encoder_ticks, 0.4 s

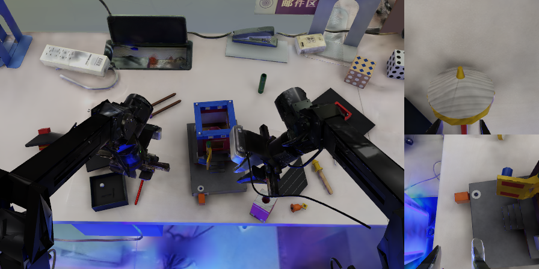R joints 20 106 82 -58 -42 -66, 311 -78 119, -14 67 -73, 98 1 -17, 24. L joints -22 115 87 -62 3 -5, 343 154 39, -6 -6 -100, -28 -96 7, 31. Camera 0 -2 862, 48 1 -88, -1 -100 -1
2274,3260,2976,1393,1565,1300,24,1802,3361,3041,1344,2087,1995,31

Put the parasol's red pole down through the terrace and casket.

2274,3260,2976,1393,1565,1300,23,1799,3371,3018,1380,2087,1989,32
